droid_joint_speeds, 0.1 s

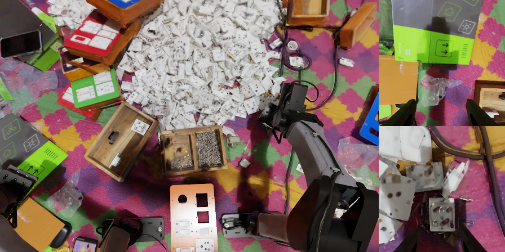R joints -14 97 58 -28 8 17, 354 -300 51, 33 -20 -92, -54 -84 0, 51. L joints 58 73 70 -62 0 -1, 150 448 202, 20 36 -91, 86 -51 0, 65. Camera 149 7 769, 25 -1 -97, -4 -100 0

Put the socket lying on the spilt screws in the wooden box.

[-0.01, 0.05, -0.03, 0.09, 0.00, -0.01, 0.44, 0.00, 0.00, 0.00, 0.00, 0.00, 0.00, 0.30]
